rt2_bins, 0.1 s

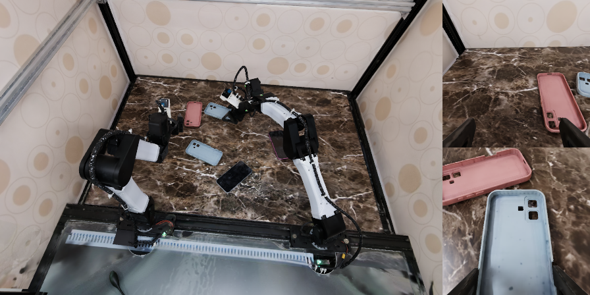R 527 57 21, 20 72 -67, 96 -29 -3, 74. L 409 294 113, 94 10 -32, 8 -99 -7, 85. Camera -194 33 858, 53 4 -84, 9 -100 2

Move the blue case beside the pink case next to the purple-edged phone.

0 128 128 140 128 128 128 105 138 122 125 125 141 128 28
